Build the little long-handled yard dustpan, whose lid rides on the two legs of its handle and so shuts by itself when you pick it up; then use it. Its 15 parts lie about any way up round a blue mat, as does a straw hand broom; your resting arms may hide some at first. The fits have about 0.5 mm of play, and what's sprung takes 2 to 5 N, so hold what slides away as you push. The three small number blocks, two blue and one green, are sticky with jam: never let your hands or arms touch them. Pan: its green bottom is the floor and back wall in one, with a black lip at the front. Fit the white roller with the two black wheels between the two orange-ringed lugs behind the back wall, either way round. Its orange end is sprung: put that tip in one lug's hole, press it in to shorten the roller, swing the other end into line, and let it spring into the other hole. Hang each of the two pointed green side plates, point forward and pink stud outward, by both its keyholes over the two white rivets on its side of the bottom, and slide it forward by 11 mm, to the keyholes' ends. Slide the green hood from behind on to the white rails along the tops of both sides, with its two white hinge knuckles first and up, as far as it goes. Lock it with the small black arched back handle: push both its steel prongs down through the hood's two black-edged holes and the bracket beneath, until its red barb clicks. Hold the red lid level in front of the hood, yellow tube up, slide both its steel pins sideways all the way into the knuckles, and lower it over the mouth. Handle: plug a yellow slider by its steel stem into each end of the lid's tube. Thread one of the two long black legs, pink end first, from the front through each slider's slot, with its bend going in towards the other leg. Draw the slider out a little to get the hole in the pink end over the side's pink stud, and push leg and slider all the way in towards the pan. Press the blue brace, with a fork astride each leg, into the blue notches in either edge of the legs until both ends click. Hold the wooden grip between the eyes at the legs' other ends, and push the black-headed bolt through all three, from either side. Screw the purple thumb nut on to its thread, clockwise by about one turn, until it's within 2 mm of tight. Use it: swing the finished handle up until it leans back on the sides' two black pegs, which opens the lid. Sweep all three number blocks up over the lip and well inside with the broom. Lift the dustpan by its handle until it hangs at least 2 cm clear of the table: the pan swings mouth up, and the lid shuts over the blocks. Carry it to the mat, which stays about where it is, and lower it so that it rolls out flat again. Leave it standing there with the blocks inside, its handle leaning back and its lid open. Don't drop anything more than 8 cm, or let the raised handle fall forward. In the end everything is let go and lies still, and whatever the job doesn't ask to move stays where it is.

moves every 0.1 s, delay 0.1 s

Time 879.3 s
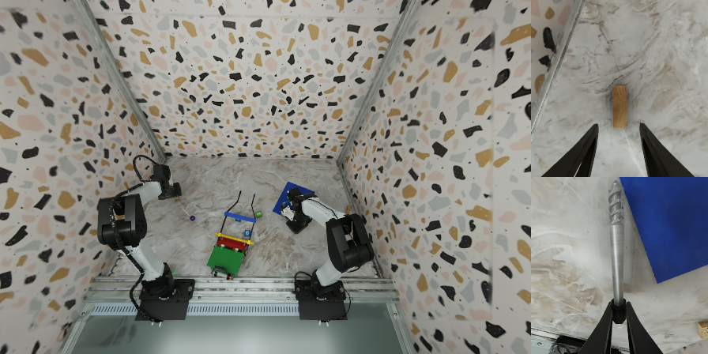C550 R540712340503600497580500560018 L384711392484585551594496535054

R506495497499473502490
R506496496499475502490
R505496496500479501490
R504496495500483501490
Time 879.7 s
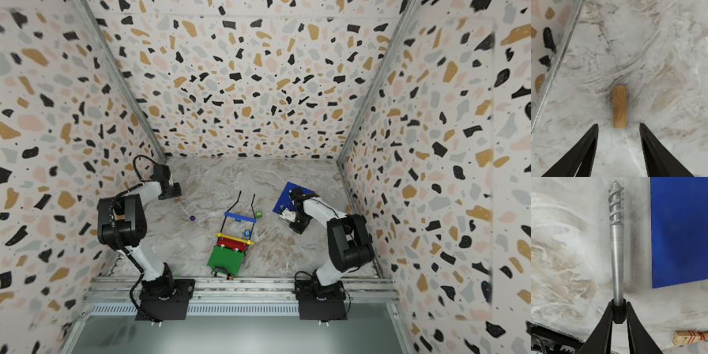C550 R543712339504600497562500578018 L384711392484585551594496535054

R502495496500489502490
R501495497500493502490
R501495497500497502490
R501495497
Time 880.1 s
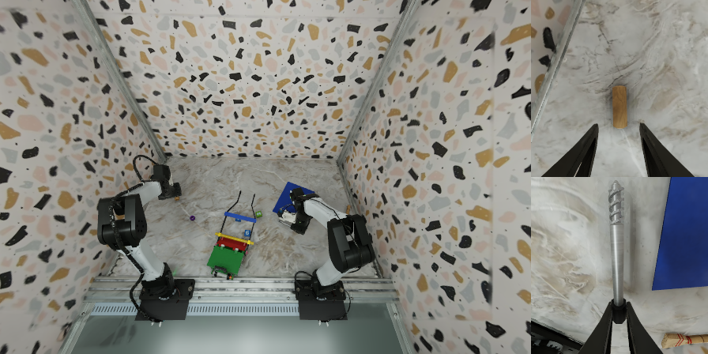C550 R544712338505600496554500584018 L384711392484585551594496535054

R500495497
R500495497
R500495497
R500495497
R500495497
R500496497
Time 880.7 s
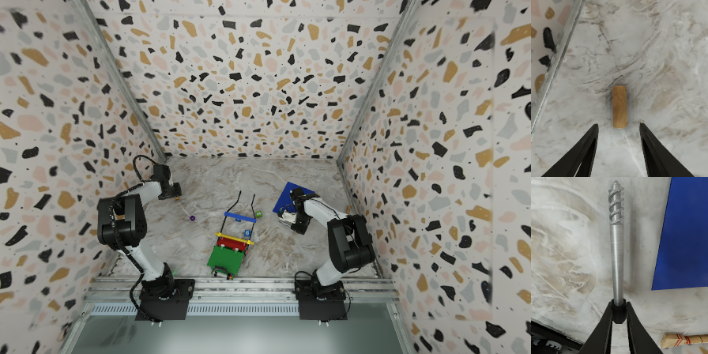C550 R545711338505600497553500585018 L384711392484585551594496535054

R500497497
R499499497
R498500497
R498500498
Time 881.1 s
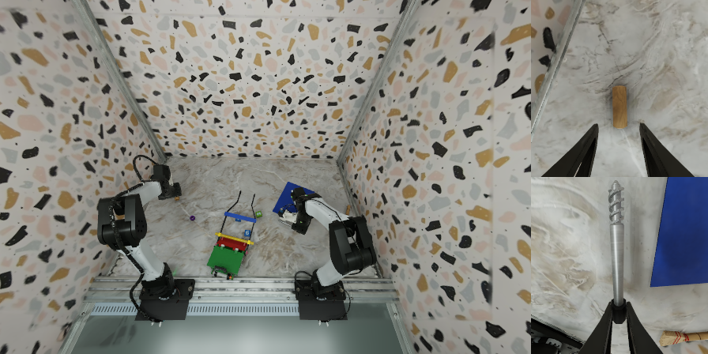C550 R545710338504600497552500585018 L384711392484585551594496535054

R498500498
R498500498
R498500498
R498500498
R498500498
R499500499
hold
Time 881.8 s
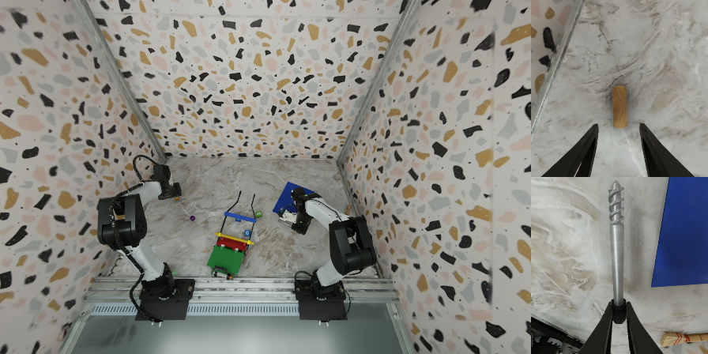C550 R545710337503600497552501585018 L384711392484585551594496535054

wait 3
R499505500
R499510500
R499513500
R498513503
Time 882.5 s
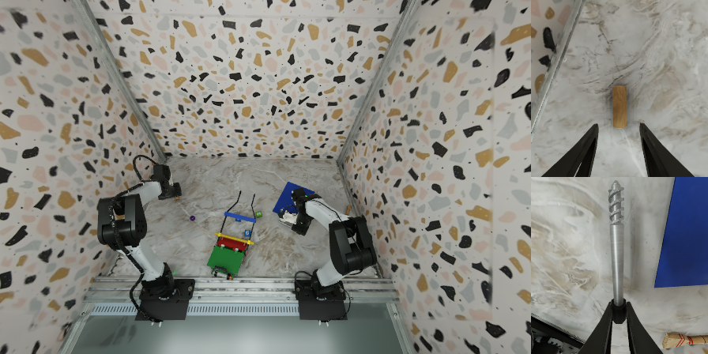C550 R545711336503600496552502585018 L384711392484585551594496535054

R498513505
R497513506
R497514505
R497515504
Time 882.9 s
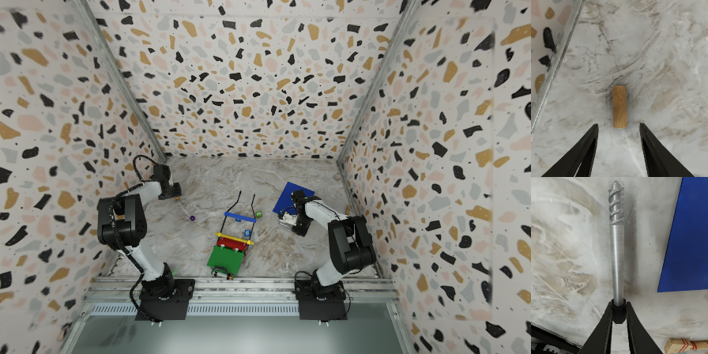C550 R545714336503600497552501585018 L384711392484585551594496535054

R498512504
R498509504
R498506504
R498505503
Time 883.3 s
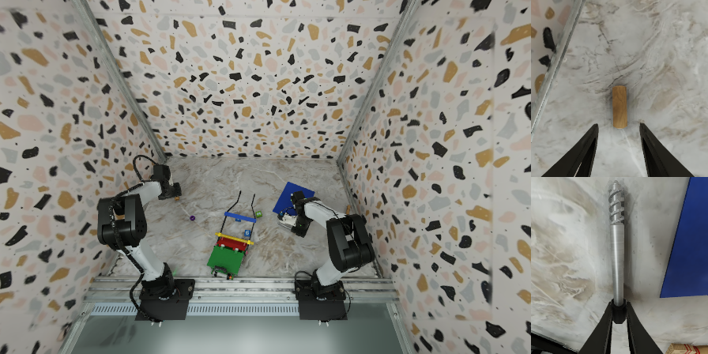C550 R545716337503600497552501585018 L384711392484585551594496535054

R498505502
R498505502
R498505502
R498505502
R498505502
R499505502
R499503502
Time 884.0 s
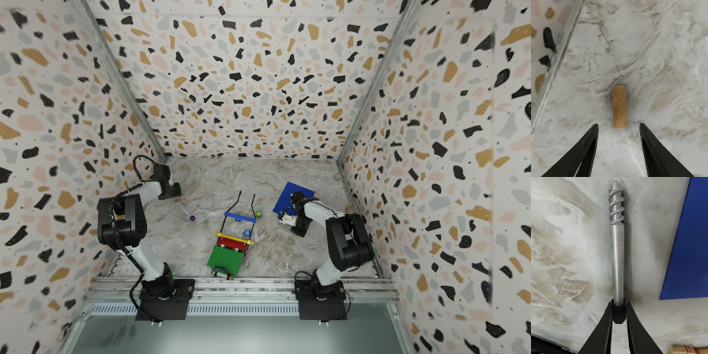C550 R545716337503600497552501585018 L384711392484585551594496535054

R500501501
R500501501
hold
R500501500500500500519
R500501500500500500519
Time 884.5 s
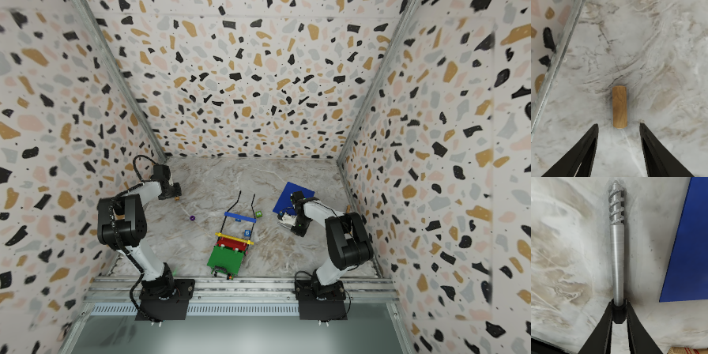C550 R545717337503600497552501585018 L384711392484585551594496535054

R500501499500500500517
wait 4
R500494500
R500487500
R499481500
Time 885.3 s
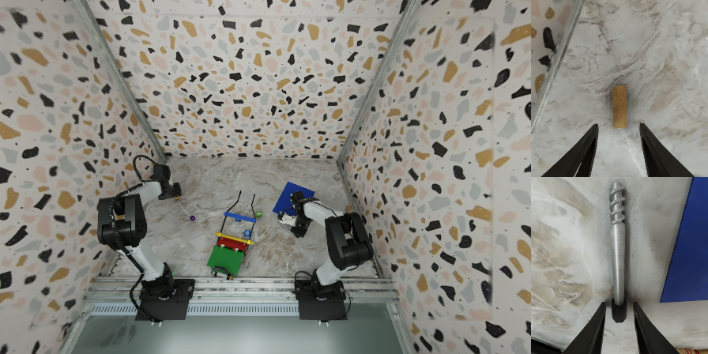C550 R545717337503600497552501585036 L384711392484585551594496535054

R499475502
R498471504
R498471502
R499472500
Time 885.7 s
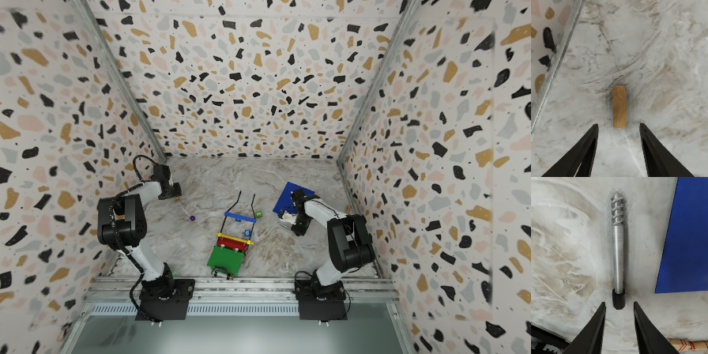C550 R544712338503600496552501585036 L384711392484585551594496535054

R499473499
R501482497499500505512
R504490495499500510512
R506496494500500515506
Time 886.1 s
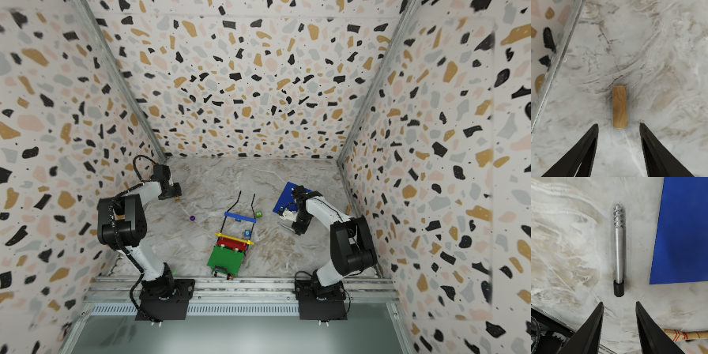C550 R544707338501600496553503585045 L384711392484585551594496535054

R507500493501499517500
R503501494503497519500
R500500497506496521500
R499498500509496522500
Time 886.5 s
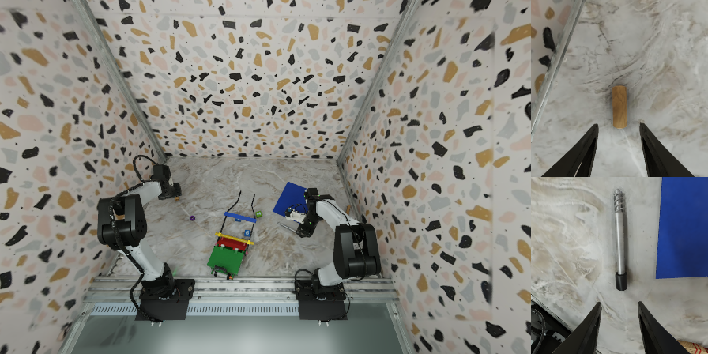C550 R548708335488599494555511583048 L384711392484585551594496535054

R498496501512496523500
R497495503515496523500
R497495503518496523500
R497493505520497522500
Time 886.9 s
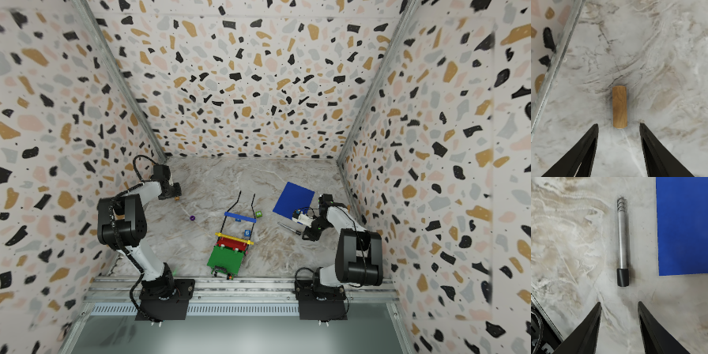C550 R551709333465594503553517583048 L384711392484585551594496535054

R497492506523497522500
R496490508523497519500
R496489508523497516500
R496487509521497512500
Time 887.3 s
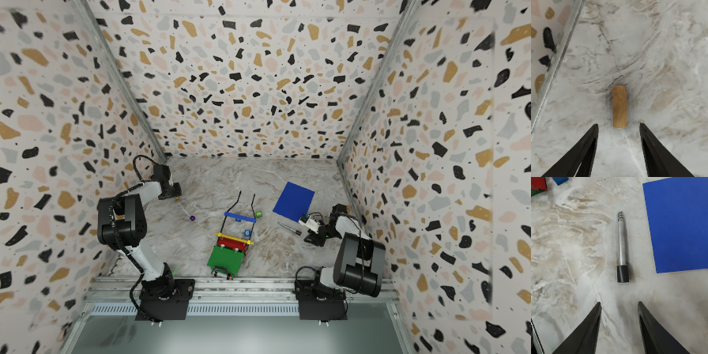C550 R552710332450585517553514584048 L384711392484585551594496535054

R497487508518498510500
R496489507514498507500
R496491506509498505500
R496492505506498503500
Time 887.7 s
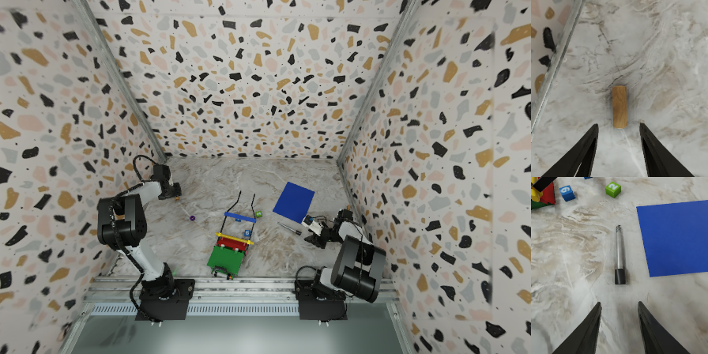C550 R552709332443577529552506585048 L384711392484585551594496535054

R497492504505498502500
R497493503504499502500
R497493503504499502500
R497493503504499502500
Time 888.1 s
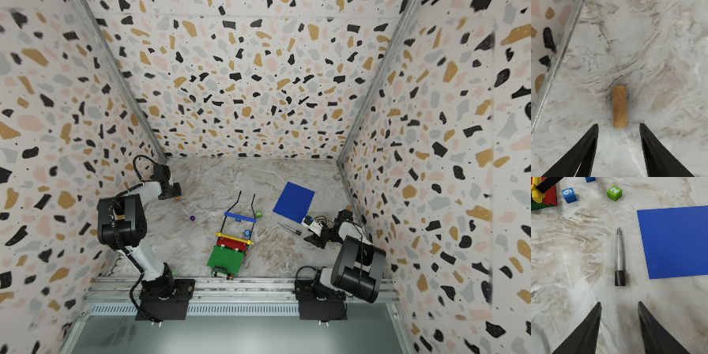C550 R552709333442576530551505586048 L384711392484585551594496535054

R497494503503499502500
R497494503503499502500
R498494503503499502500
R498494503503500502500
R498494503503500502500
R498494503503499502500
R497494503503499502500
R497494503503500502500
R498494503503500502500
R498494502503500502500
R497494502502500502500
R497494502502500502500
R497495502502500503500
R498495502502500502500
R497495502502500502500
R497495502502500502500
R497495502502500502500
R498495502502500502500
R498495502502500502500
R498495502502500502500
R498495501
R498495501
R498496501
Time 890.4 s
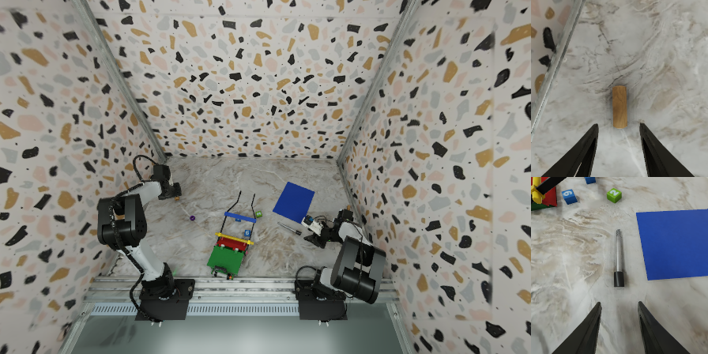C550 R552708333442575531550503586048 L384711392484585551594496535054

R498496501
R498496501
R498496501
R498496501
R498496501
R498497501
R499497501
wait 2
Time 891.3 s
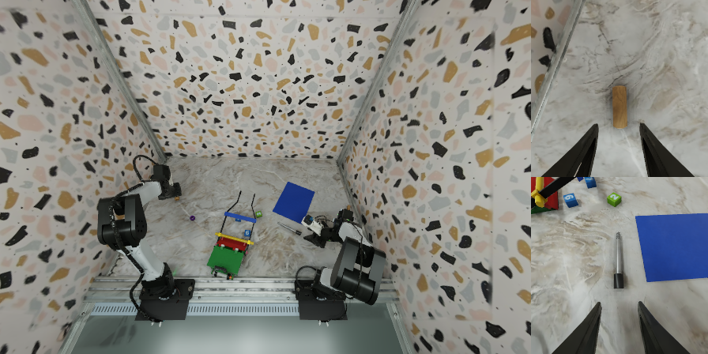C550 R551708334441574532550503586048 L384711392484585551594496535054

hold
R496503502
R493507504
R490511506500501499500
R488514506
R490515508
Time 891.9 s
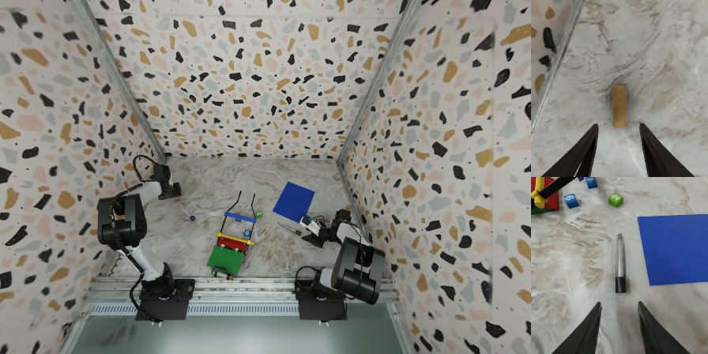C550 R549709334440574531550503587048 L384711392484585551594496535054

R493514510500503499500
R496514510500503498500
R499511508500502498500
R500510507500502498500
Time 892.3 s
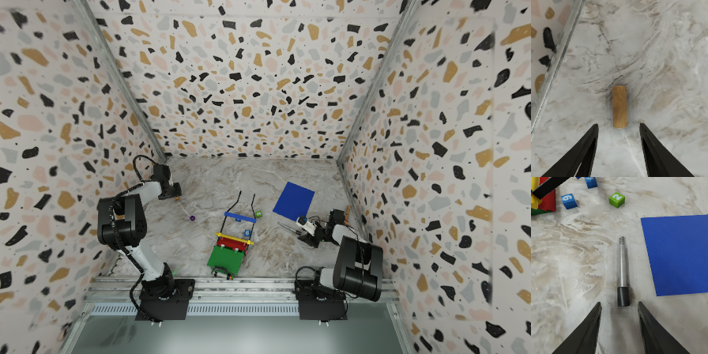C550 R545712335439573532550504587048 L384711392484585551594496535054

R499510506499502497500
R497512505499501497500
R497513505499501497500
R499513505499502497500
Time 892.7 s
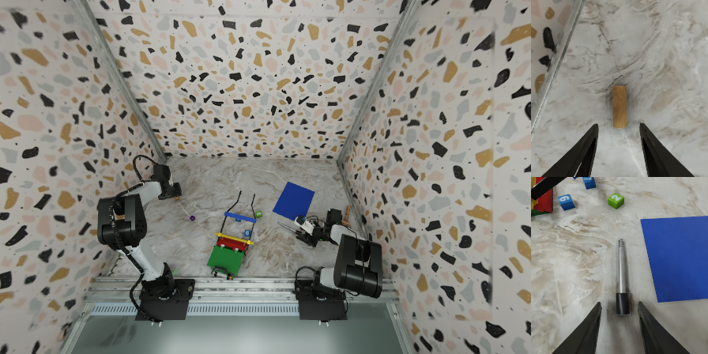C550 R544713336439573532550504587048 L384711392484585551594496535054

R501511505499502497500
R503508504500502496500
R504507503500502496500
R504507502499501496500
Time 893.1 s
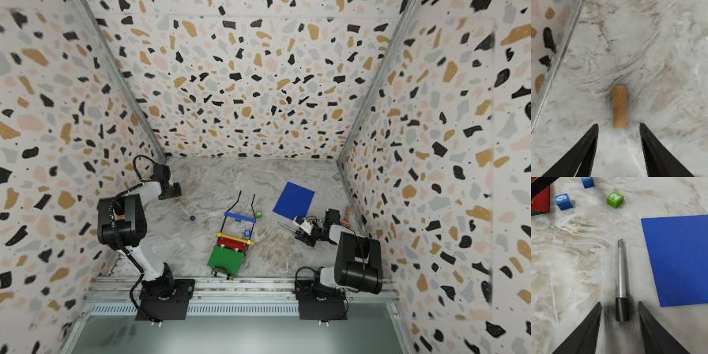C550 R543715337439572532551504586048 L384711392484585551594496535054

R504507502499501496500
R504506502499501496500
R504506502499501496500
R504506502499501496500
R504506502499501496500
R504506502499501496500
R503505502500501497500
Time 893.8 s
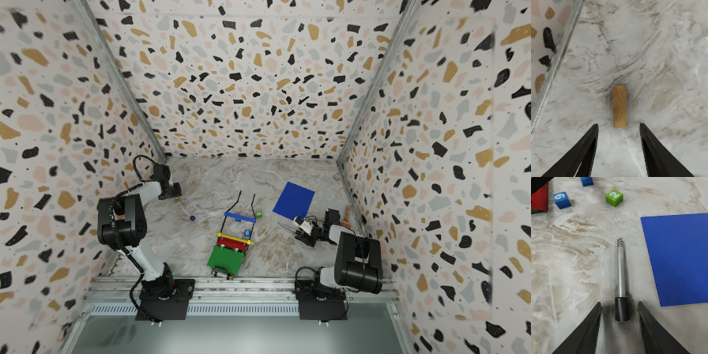C550 R543715337440573532551504586048 L384711392484585551594496535054

R502503502
R501502501
hold
hold
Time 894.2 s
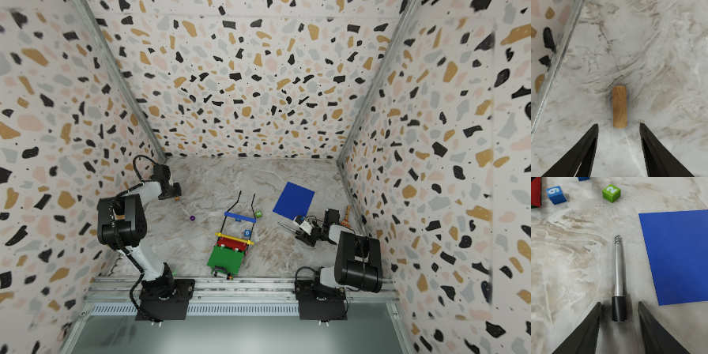C550 R544716338441574533552503586048 L384711392484585551594496535054

R500502499
R500502499
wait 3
R500501499499500500460
R500501499499500500460
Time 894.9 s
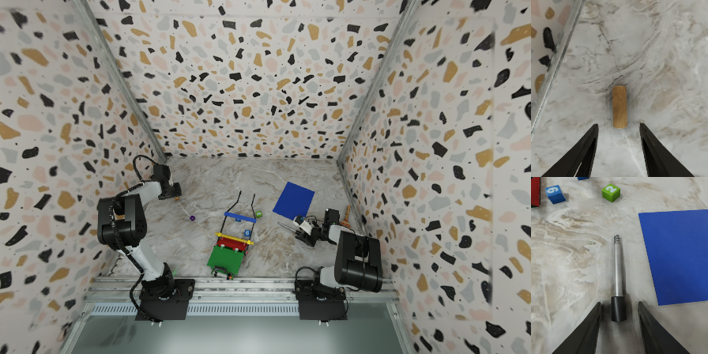C550 R544716338441574533552503585037 L384711392484585551594496535054

R500501499500500500473
R500501499500500500483
R500501499500500500483
R500501499500500500483
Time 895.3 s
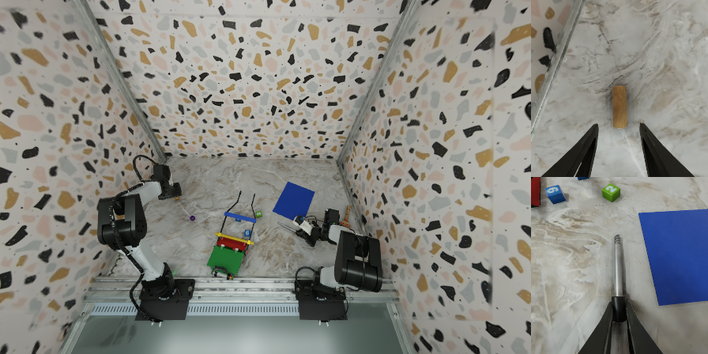C550 R544716338441574533552503585018 L384711392484585551594496535054

R500493499
R500486499
R500478499
R500472501
R497470511498497502490
R493471518494495504490
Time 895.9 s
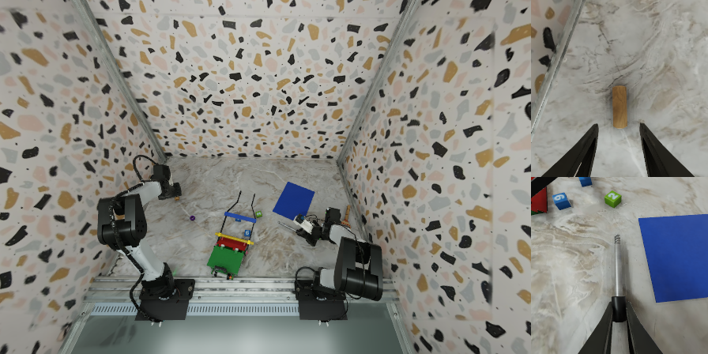C550 R544712338442574533552503585017 L384711392484585551594496535054

R486471526490493506490
R481471529488491508490
R477471528487491510490
R474471527485492511490
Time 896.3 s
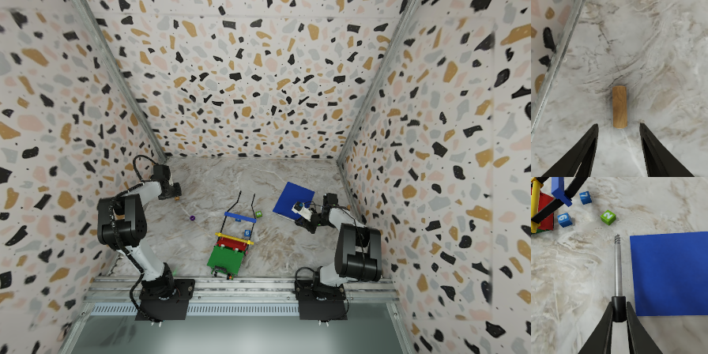C550 R542704348438575523545511588017 L384711392484585551594496535054

R479477514488494510490
R477478513487494511490
R474478513484494511490
R478480511488495510490
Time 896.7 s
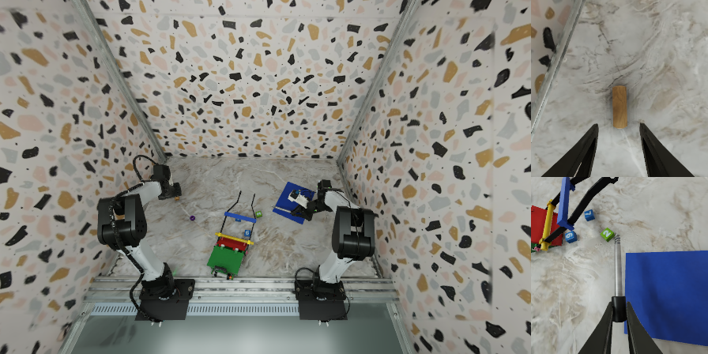C550 R537699357433574510538523590017 L384711392484585551594496535054

R476480510488495510490
R477481505487496509490
R476481510487496509490
R477484508488496509490
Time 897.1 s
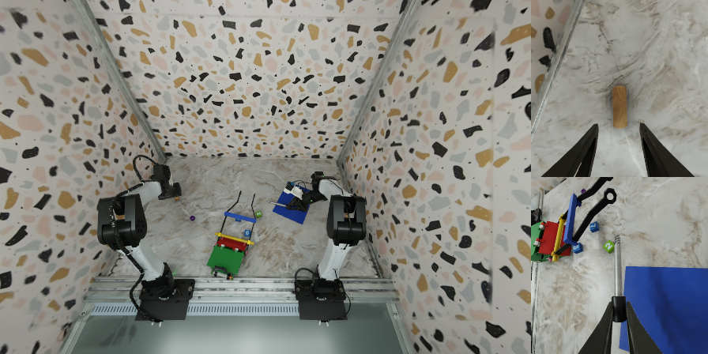C550 R531696363429571499532532589017 L384711392484585551594496535054

R481485503488498508490
R484486501490498508490
R485486500491499507490
R487486500493499507490
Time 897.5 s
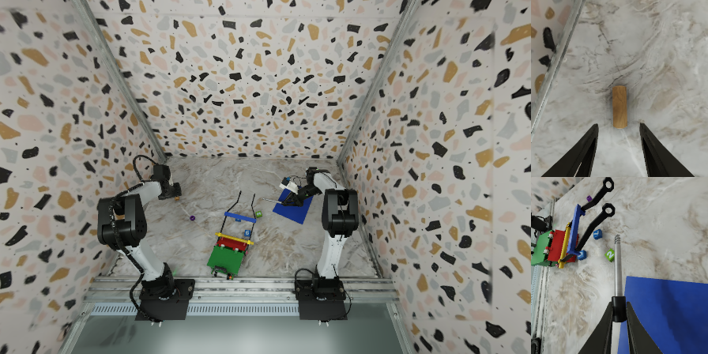C550 R527694367428568491527540587017 L384711392484585551594496535054

R488487500493499507490
R488487500493499506490
R487487501493499506490
R488487500494499506490
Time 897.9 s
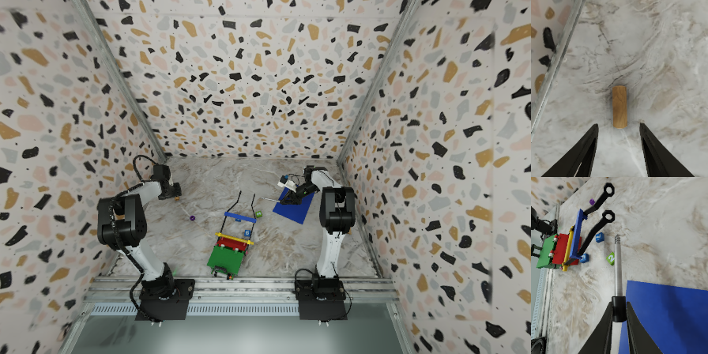C550 R525694368427567488525544586017 L384711392484585551594496535054

R490488498494500506490
R493489497495501506490
R494489497496501505490
R494489497496501505490
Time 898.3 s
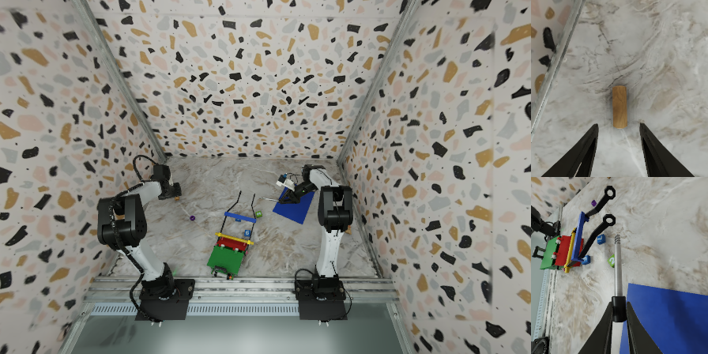C550 R524693369426566485524546585017 L384711392484585551594496535054

R494489497497500505490
R494489497497500505490
R494489498497500505490
R495489498497500505490
R495489498497500505490
R495489498497500505490
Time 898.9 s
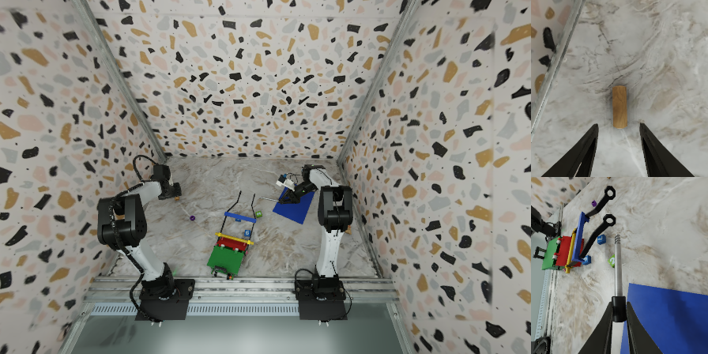C550 R524693369426566485524547585017 L384711392484585551594496535054

R495489498498500505490
R495489498498500505490
R494489498498500505490
R495489498498500505490 L499505502501499500500
R495489498498500505490 L498510504
R495489498498500505490 L498515506
